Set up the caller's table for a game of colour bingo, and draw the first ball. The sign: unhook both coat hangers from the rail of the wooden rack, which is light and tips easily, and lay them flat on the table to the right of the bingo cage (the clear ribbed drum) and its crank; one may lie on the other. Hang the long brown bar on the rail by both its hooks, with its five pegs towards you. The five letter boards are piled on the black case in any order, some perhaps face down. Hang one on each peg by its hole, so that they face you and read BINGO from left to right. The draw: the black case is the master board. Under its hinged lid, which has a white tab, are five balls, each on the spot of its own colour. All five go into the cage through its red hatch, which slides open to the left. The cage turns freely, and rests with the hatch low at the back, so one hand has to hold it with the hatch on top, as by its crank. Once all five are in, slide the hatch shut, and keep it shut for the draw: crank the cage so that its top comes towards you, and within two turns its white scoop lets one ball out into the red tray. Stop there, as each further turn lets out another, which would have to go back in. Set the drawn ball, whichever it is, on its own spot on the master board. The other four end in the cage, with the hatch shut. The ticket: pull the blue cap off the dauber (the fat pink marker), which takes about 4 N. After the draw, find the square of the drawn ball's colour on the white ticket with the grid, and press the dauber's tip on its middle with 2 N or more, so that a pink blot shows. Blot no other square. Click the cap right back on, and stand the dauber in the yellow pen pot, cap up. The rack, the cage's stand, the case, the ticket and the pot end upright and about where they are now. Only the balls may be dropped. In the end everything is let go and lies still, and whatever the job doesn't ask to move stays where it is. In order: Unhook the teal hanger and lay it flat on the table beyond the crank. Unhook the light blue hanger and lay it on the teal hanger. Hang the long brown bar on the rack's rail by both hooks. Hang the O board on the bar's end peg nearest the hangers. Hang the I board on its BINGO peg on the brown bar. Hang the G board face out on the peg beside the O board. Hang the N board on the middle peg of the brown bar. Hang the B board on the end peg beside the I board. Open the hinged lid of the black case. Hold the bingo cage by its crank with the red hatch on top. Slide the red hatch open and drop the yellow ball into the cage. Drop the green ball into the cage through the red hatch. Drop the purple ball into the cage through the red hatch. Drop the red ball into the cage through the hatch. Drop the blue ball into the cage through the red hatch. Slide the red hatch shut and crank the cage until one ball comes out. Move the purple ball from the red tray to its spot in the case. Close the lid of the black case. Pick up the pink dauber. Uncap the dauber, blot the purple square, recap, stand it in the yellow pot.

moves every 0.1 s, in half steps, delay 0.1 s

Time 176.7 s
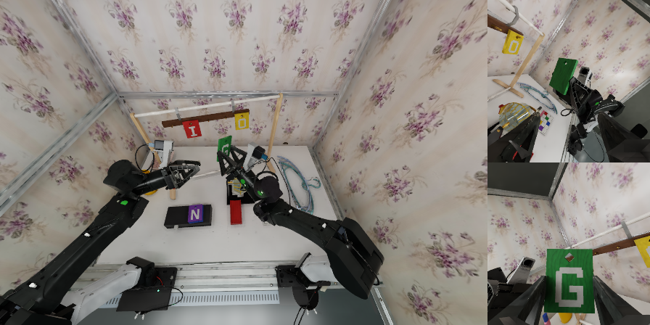C550 R481598349440455566555537575063 L463603333592497540529436429082

R501540579508554469490 L470584502472470546500
R501542579508554469490 L470582496472470546500
R500544578508554469490 L472582492474472544500
R501538574509552470490 L470580491475472546500
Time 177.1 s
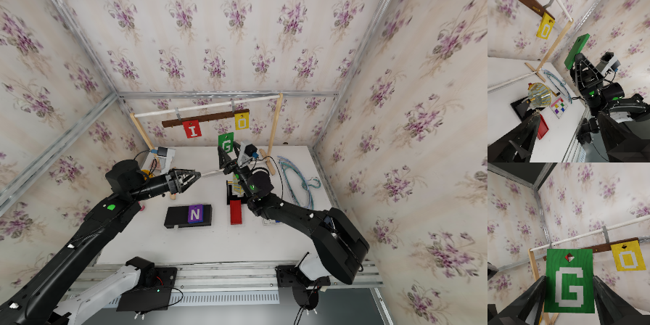C550 R481602358450460577575525562063 L458613334584518551550436442082

R502530569511552472490 L466576492475470546500
R502526566512550473490 L466572492477470544500
R502524569510546476490 L465570493477470544500
R501524574510540479490 L462570493478468543500
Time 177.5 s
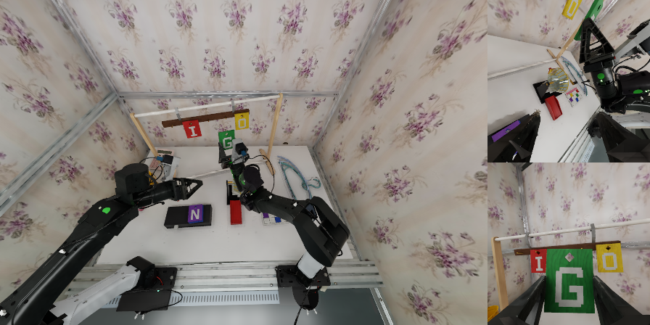C550 R482608370466463586591508540063 L454625331568545558572443460082

R500520583507530484490 L462566493478468543500
R497516592504520490490 L462566496478468543500
R504514571501512496490 L469546500483474531500
R505514544500506497490 L466546500483472531500
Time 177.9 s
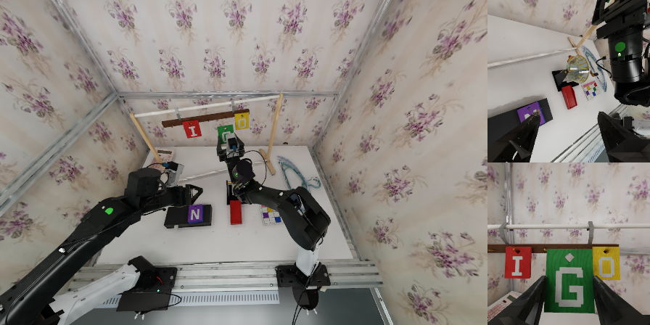C550 R481609381475461589596500527063 L450635328549564559587457474082

R499520521 L466548498483470531500
R493522516 L466554495479468536500
R493522516 L463560495478466537500
R493522516 L460560495479464538500
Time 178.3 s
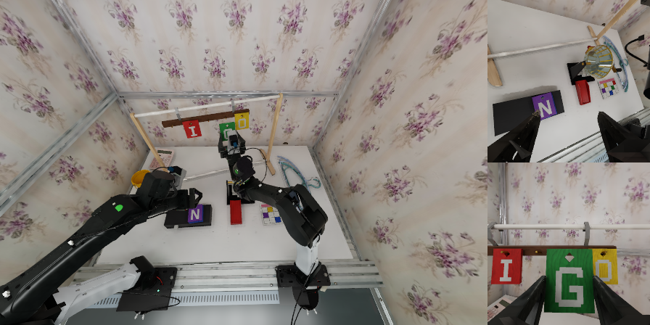C550 R482609384477460589597500525063 L446643327531576557595471488082

R495520514 L459560494479464538500
R499514510 L460562492481466537500
R500504506 L460562495482468536500
L465566496488472530500
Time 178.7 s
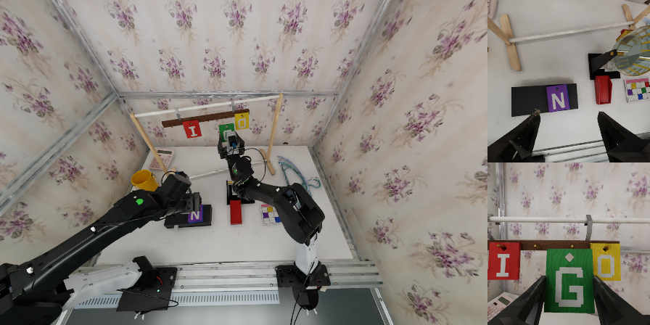C550 R482612385477462589597499525063 L442653325508586550599489503082

L470566499490476524500
L475562498493482518500
L480556500496486513500
L487548504499492507500
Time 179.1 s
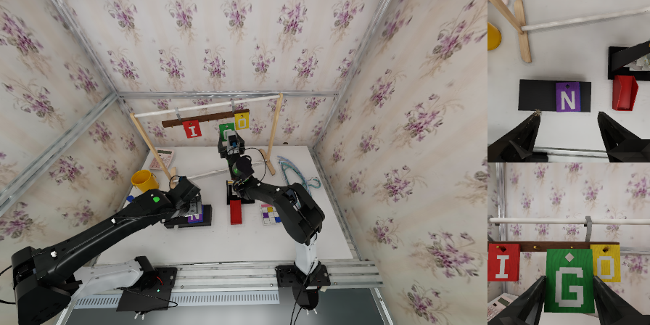C550 R482611386477461589597499525063 L439661324494589545599501512082

L492542506500494503500
L494538506
L494534506
L494532506
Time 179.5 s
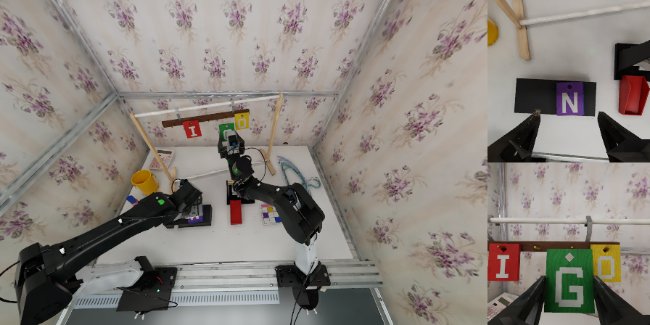C550 R482611386476461589597499525063 L439666324492589545599502513082

L493530504
L494532503
L493530502
L493524502499496504500
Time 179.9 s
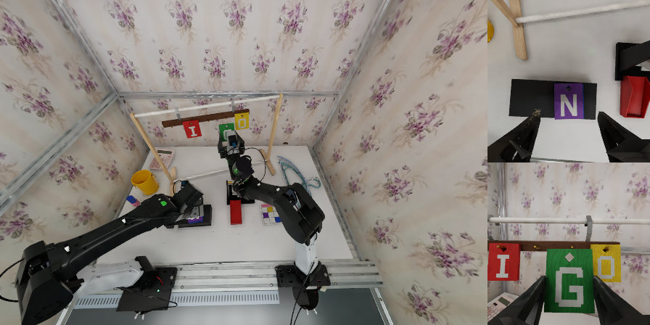C550 R481611386476462589597499525063 L439668325493589546599501513082

L492518500499496504500
L492516500499496504500
L489516500499496504500
L487516499497496506500
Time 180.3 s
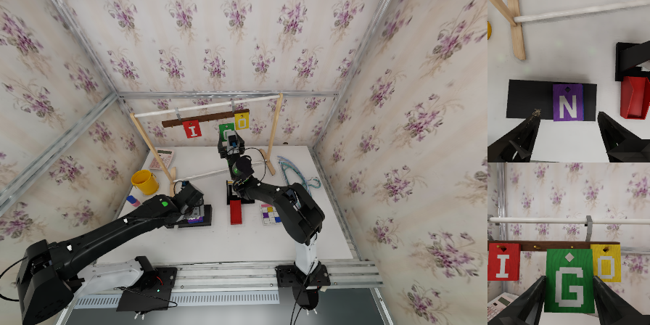C550 R481611386476462589597499525063 L439670325493589546599501513082

L490512499497496506500
L492506500
L494502500
L496500499
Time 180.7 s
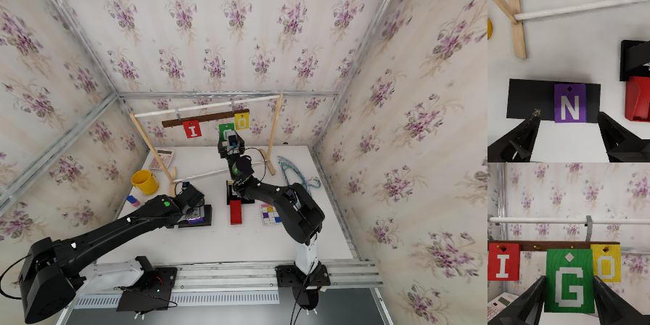C550 R481611386476462589597498525063 L439671325491589545599503514082

L496502499
L496502499
L497502497
hold
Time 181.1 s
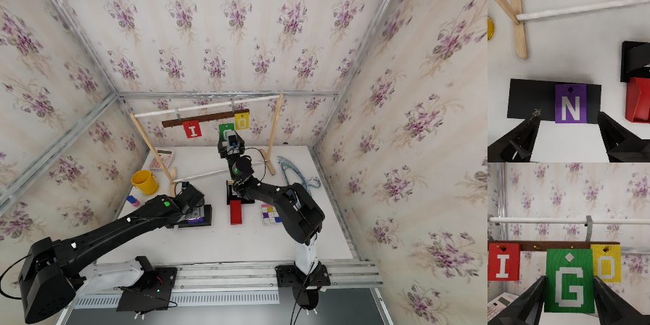C550 R481611386476462589597498525063 L438671325491589545599503515082

hold
hold
R499490513
R498478525499498499490
R496474535
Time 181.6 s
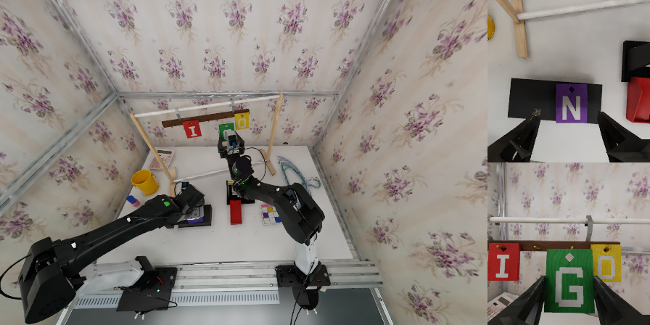C550 R481611386476462589597498525063 L438672325490589545599503515082

R496478538
R493496535
R489510534
R489516531
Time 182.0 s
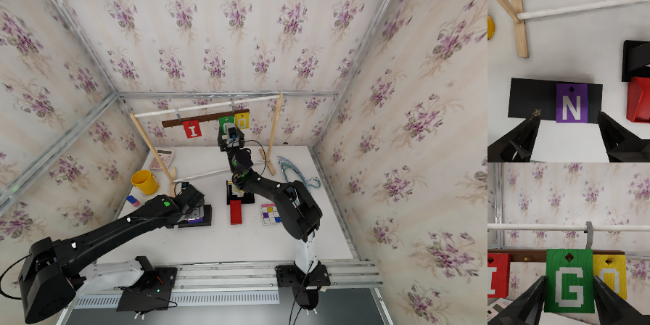C550 R481607392476461589597498525063 L438672325490589545599504515082

R492508526
R495500520
R496496518
R496498518
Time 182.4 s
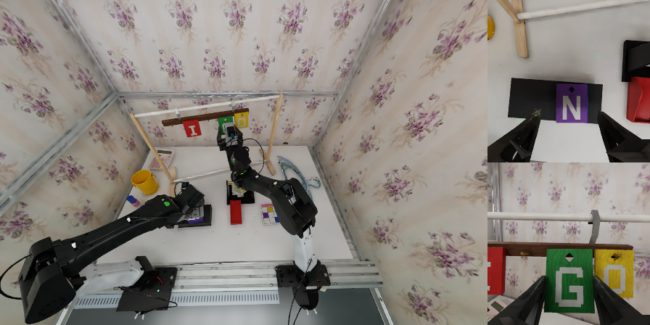C550 R480610396476463590597498525063 L438672325490589545599504515082

R497500520
R497502517
R499502510
R499500504
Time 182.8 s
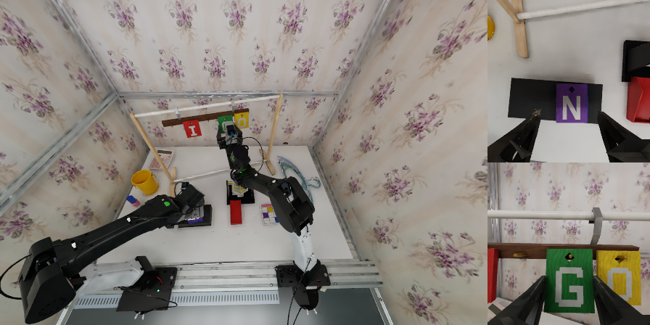C550 R479610398476462589597498525063 L438672325490589545599504515082

hold
hold
hold
hold
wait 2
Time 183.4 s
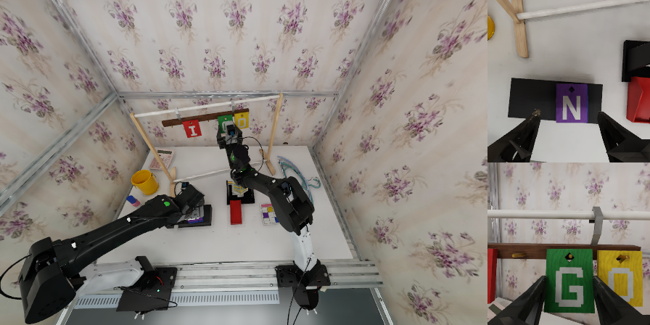C550 R479610398476462589597498526063 L438672325490589545599504515082

hold
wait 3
L503518503
L506534503
L507536504
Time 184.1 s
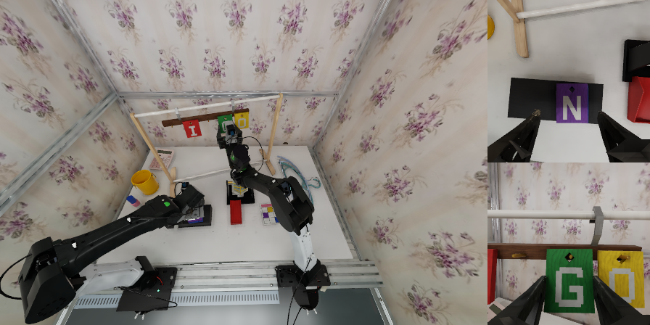C550 R479610398475462589597498526063 L438673325490589544599504515082

L509532508
L511524511506502494500
L511522511506502494500
L511518511504502496500
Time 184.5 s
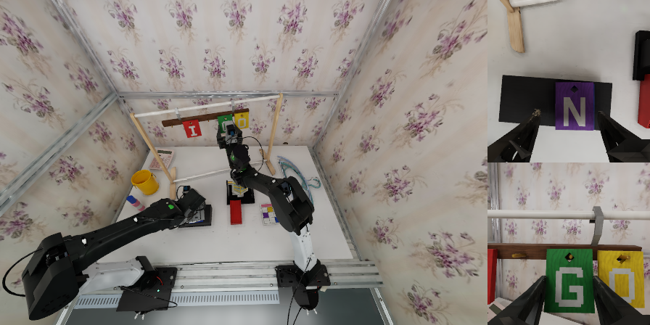C550 R479610398475462589597498526063 L437679324489589543599505515082

L513514513
L511514511
L510518507
L509518506
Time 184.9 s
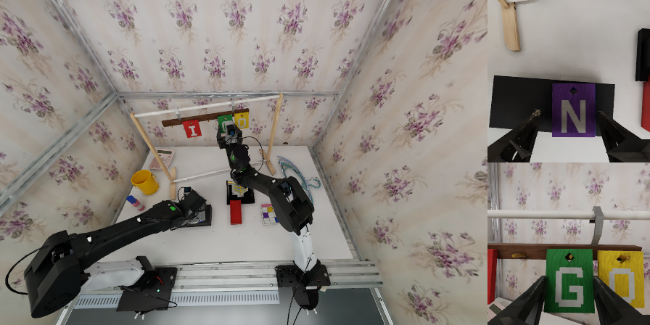C550 R479610398475462589597498526063 L438682325489589544599504515082

L509512506
L509506508
L509500508
L507502507
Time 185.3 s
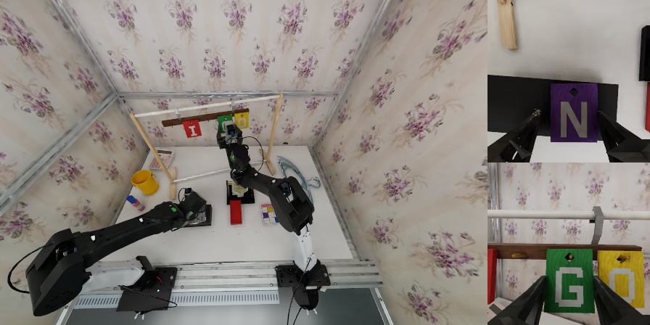C550 R479610398475462589597498526063 L438683325490589544599504515082

L506502506
L507502504
L506502503
L504500501
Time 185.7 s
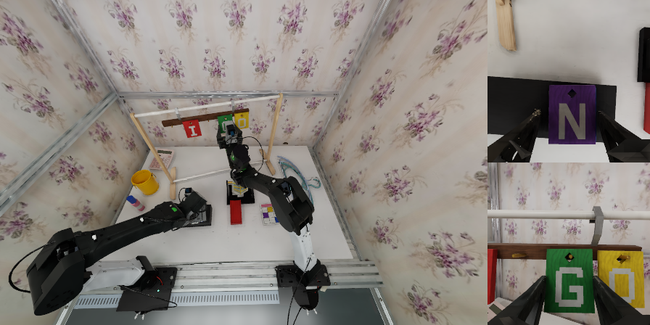C550 R479610398475462589597498526063 L438683325490589545599503515082

hold
hold
hold
R500498500500500500514 L500500500500500500473
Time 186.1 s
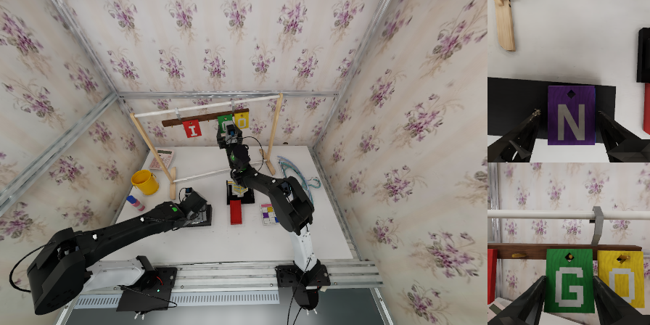C550 R479610398475462589597498526063 L439683326490589545599503515082

R500500500500500500510 L500500500500500500474
R500500500500500500507 L500500500500500500486
L500500500500500500493
L500500500500500500493
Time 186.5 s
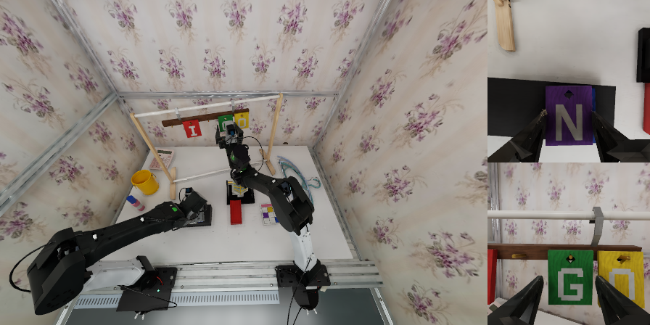C550 R479610398475462589597498526073 L439683326490589545599503515063

L500500500500500500493
R505492477 L500480500
R512486456 L500458500
R523482430499500496507 L503428503503500500490
R538462409501500496507 L506404508507502498490
R534440410507498498500 L504412507510502498490
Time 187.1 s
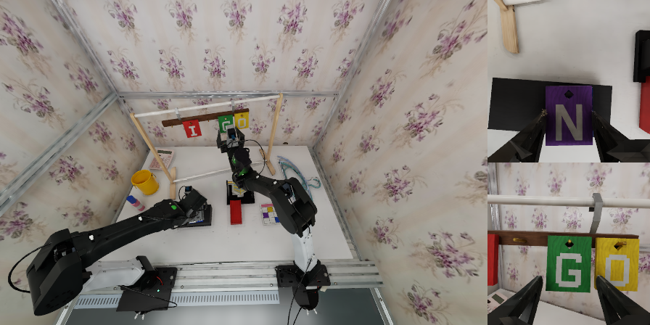C550 R481615395474468591596496526077 L439679326490589545599503515063

R544446415508496489500 L504422510517506503490
R554476424504494476500 L506428517526508508490
R543496444501496476500 L503442517524506507490
R547504451500494469500 L509434531534506505490
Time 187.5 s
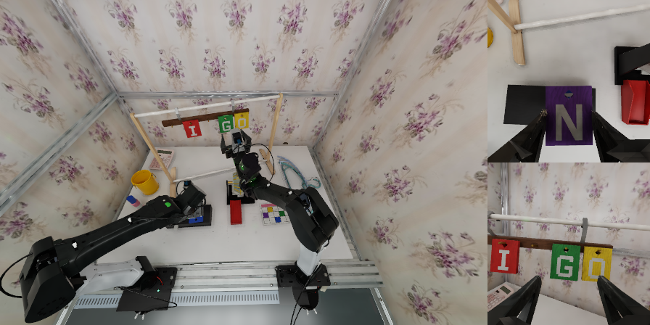C550 R487610384470468590595490528079 L441669328492586551599503511063

R554510453501490462500 L513428541542508502490
R546516456498492465500 L516434538538506501490
R550512451499490463500 L520428545544508501490
R547516446499486458500 L520428548548508502490
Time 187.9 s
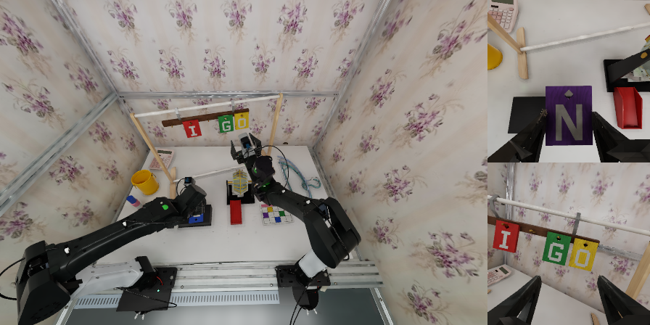C550 R497612379464475590592476530079 L443663332493578563600504507063

R538522453497488463500 L516436541544508501490
R546524453497488460500 L518432542547508501490
R546530447497486458500 L519428546550508501490
R536534451495488462500 L518436539542506499490
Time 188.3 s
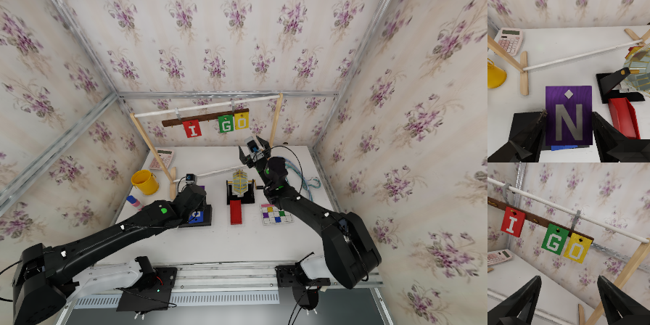C550 R504613375457481588587463534079 L445658336495567574600505503063

R545532448497488460500 L520428542547504501490
R545536446495484456500 L525418546551504499490
R536538451495486462500 L522426538544502498490
R543538450495486459500 L523422542547500498490
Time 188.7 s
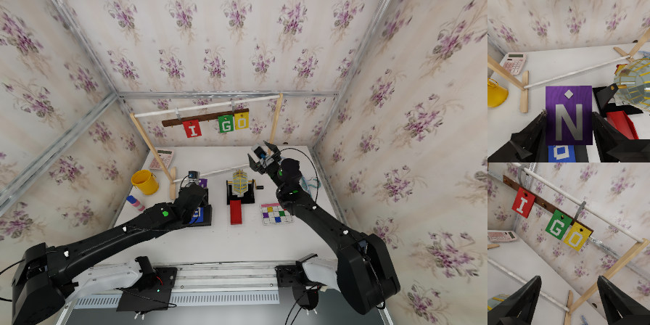C550 R514617368451494587575447539079 L448651343497551586600508499063

R543546444494484455500 L525418546549500498490
R535546450492486462500 L522432538541498498490
R542546446492486459500 L522426541544496498490
R542552443491484455500 L525414544548494497490
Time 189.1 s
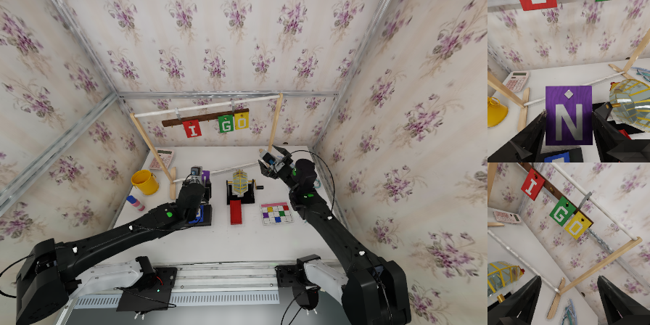C550 R523620363447504585563435543079 L451643348497534594599510499063

R535548450491486463500 L520426536541494495490
R540546447492486459500 L522420538544492495490
R542546443492482456500 L523408542548488494490
R533536449494484463500 L519418535541488492490
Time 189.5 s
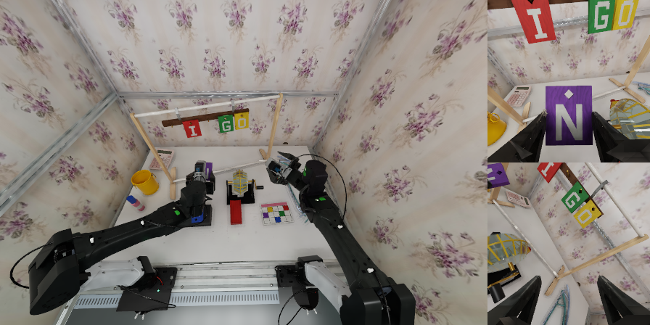C550 R531626358446518582549427548079 L455637355495518598599512503063

R536526446495482462500 L522404538544484492490
R537524441497480458500 L523382542549482487490
R532520447498482465500 L520388536545484485490
R514514457500486477500 L519392535546482487490
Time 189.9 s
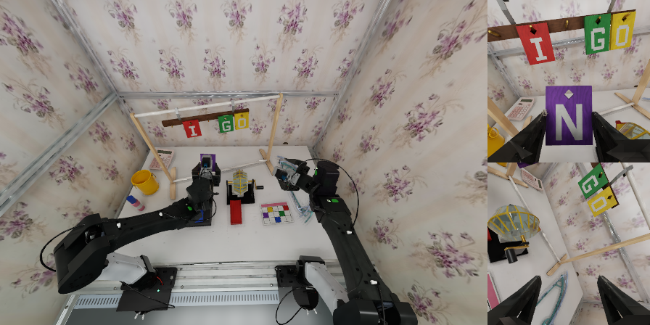C550 R540630353448532579533422553079 L459630361488502599598514512063

R491510466501486487500 L516390535548480488490
R486502475501488493500 L515400531542482488490
R488496480503492497500 L508408532539484488490
R488492483504492499500 L499414530537486488490
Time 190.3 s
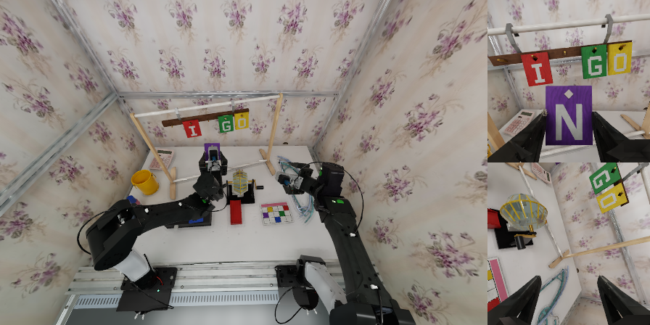C550 R542632351448537577525421555079 L463621368480485597597511522063

R490488485504494499500 L499420533534488488490
R491490486504494499500 L491440533525490491490
R494494492 L486456528517494494490
R496498496 L486464526513498496490
